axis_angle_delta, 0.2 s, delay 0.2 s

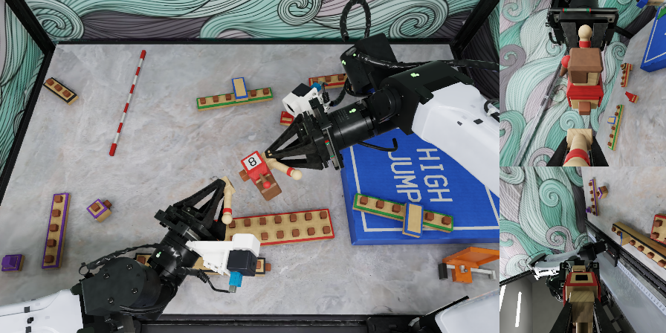R 250 -31 254, -25 91 -33, -16 -38 -91, 21. L 200 51 234, 84 -53 7, -16 -37 -92, 21. Camera -3 7 717, 45 0 -89, 0 -100 0

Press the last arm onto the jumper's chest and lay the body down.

right position: 0.0 0.0 0.0; rotation: 0.23 -0.94 0.25 0.2; gripper: 0.8
left position: 0.3 -0.5 -0.4; rotation: 0.11 0.53 0.84 1.5; gripper: 0.8
